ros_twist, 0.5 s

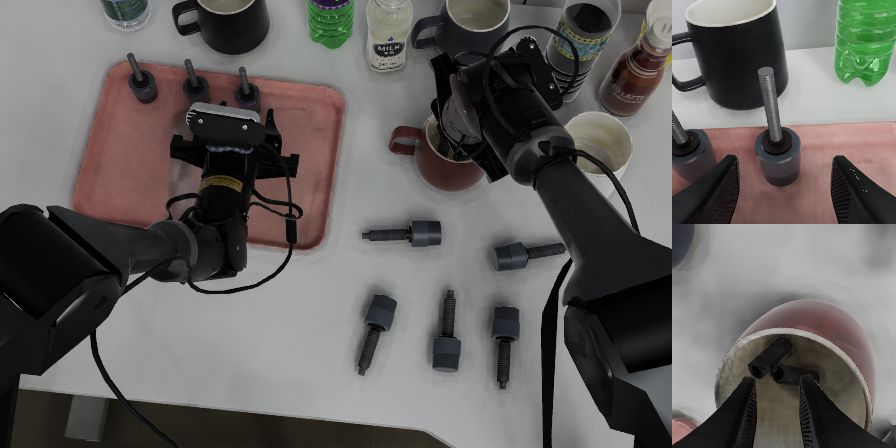R 462 -116 90, 30 3 -95, -79 -55 -27, 21. L 465 135 56, 91 1 -41, -2 -100 -8, 49. Camera 21 -26 950, 34 4 -94, 12 -99 0

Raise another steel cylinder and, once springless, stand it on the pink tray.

right_twist: {linear: {x: -0.159, y: 0.104, z: 0.233}, angular: {x: 0.77, y: 0.13, z: -0.04}}
right_gripper: {position: 0.029}
left_twist: {linear: {x: -0.080, y: -0.046, z: 0.029}, angular: {x: 0.70, y: 0.24, z: -1.03}}
left_gripper: {position: 0.050}
